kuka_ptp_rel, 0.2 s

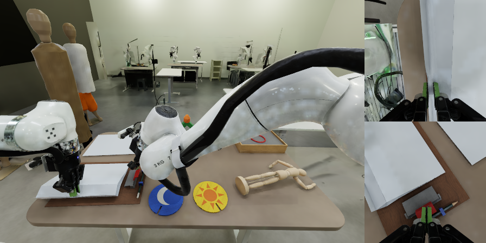R joints 46 19 11 -114 0 162 -6, 387 204 82, 23 44 -87, 90 -44 1, 0. L joints -2 -33 3 -162 1 116 -92, 278 411 52, -21 -1 -98, 98 6 -21, 9. Camera -87 5 555, 89 0 -46, 1 -100 1

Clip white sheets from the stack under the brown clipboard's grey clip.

L: PTP_REL {A1 0.03, A2 -0.50, A3 -0.03, A4 -0.62, A5 0.00, A6 0.10, A7 -0.02}
L: GRIP(0.2)
